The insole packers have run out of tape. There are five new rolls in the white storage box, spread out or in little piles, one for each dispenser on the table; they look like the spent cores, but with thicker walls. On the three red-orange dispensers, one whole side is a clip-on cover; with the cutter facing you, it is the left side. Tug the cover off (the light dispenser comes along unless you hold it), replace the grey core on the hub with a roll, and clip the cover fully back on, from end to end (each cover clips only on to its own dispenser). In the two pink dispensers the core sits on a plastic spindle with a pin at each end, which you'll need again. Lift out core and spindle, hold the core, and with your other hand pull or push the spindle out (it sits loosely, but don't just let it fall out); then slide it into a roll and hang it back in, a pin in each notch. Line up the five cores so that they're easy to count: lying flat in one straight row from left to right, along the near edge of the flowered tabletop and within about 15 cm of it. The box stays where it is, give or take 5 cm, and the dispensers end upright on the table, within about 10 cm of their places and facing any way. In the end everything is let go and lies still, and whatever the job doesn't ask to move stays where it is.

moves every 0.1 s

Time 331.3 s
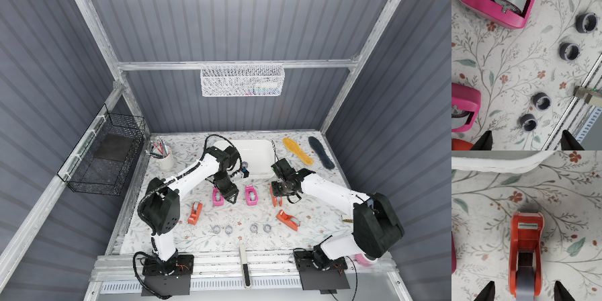C551 R560706353498595531600500506050 L502691336525594477548468418059

R499501510505503501500
R499499509505503501500
R500498508504503501500
R500497508504503500500
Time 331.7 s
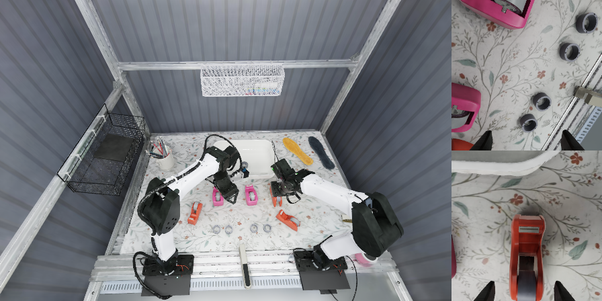C551 R560707353498595532600500506050 L502691336525594477548468418059

R500498507504502500500
R500498507504502500500
R500498506503502500500
R500498504
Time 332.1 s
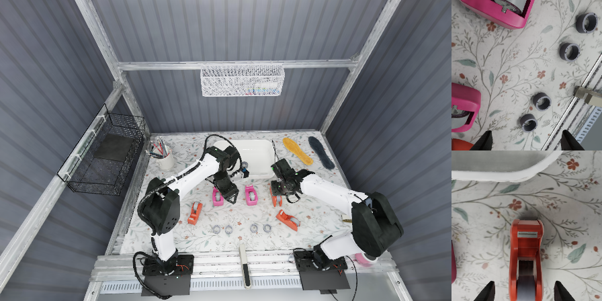C551 R560706355499594534600500504050 L502691336525594477548468418059

R500499502
hold
hold
hold
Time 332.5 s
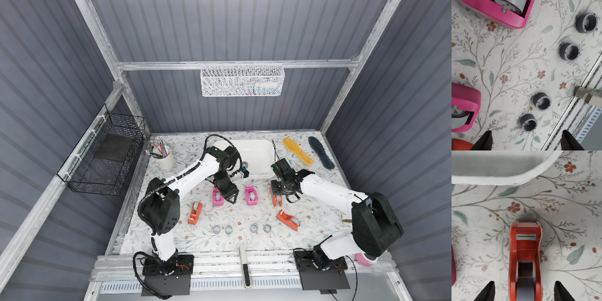C551 R560706355499594535600500503050 L502691336525594477548468418059

hold
R500505500
R500511500
R500516500
R500518500
R499517501
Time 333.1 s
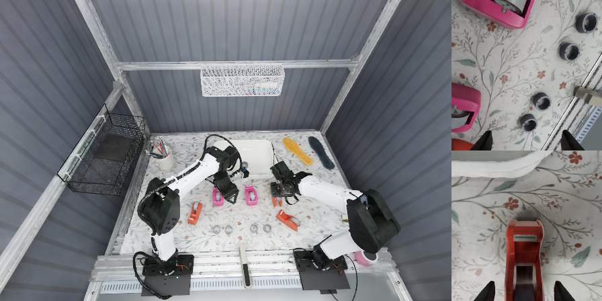C551 R561711354500594533600499503050 L502691336525594477548468418059

R498515503
R498510503
R498509503
R499508502
